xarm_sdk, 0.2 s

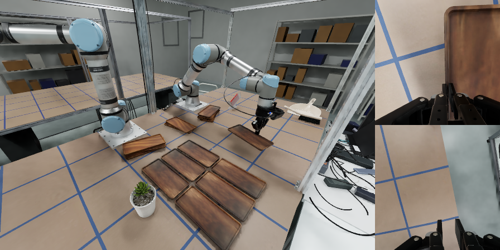R -126 -871 346, 0 0 -100, -98 19 0, 22. L 733 138 111, -1 0 -100, -25 -97 0, 6. Camera 958 -691 592, -61 62 -50, 72 70 0
right.set_servo_cartesian([-125.7, -870.9, 345.8, -179.9, -0.1, -101.2])
right.set_gripper_position(213)
left.set_servo_cartesian([733.4, 138.0, 110.8, 179.8, 0.4, -14.3])
left.set_gripper_position(59)

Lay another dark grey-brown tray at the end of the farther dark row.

right.set_servo_cartesian([-125.6, -870.9, 345.7, -180.0, -0.1, -101.2])
right.set_gripper_position(216)
left.set_servo_cartesian([776.0, 63.6, 67.7, 180.1, 0.2, -3.8])
left.set_gripper_position(0)
